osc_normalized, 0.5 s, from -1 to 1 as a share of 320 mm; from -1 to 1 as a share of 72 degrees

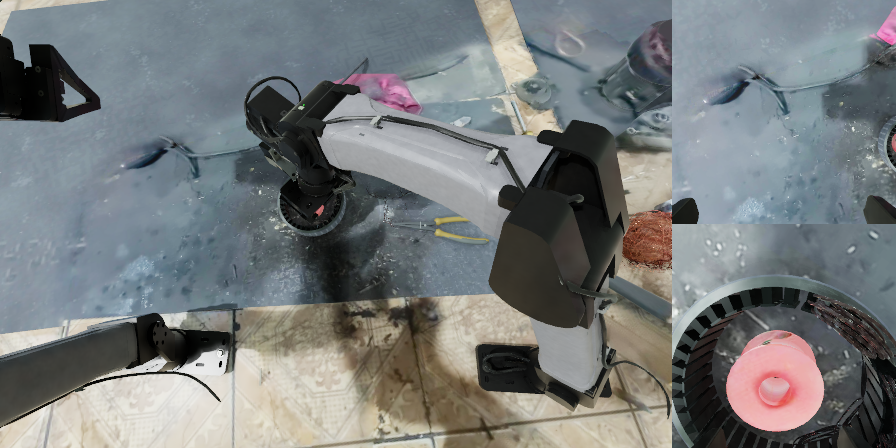R 272 72 55, 8 11 -99, 79 -62 -1, 62. L 275 351 306, 48 -1 -88, 1 -100 2, 92. Camera 41 2 569, 34 6 -94, 5 -100 -4

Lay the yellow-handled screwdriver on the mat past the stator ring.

[0.083, -0.424, 0.070, 0.099, -0.117, -0.171, -0.36, 0.000, 0.000, 0.000, 0.000, 0.000, 0.000, -1.00]
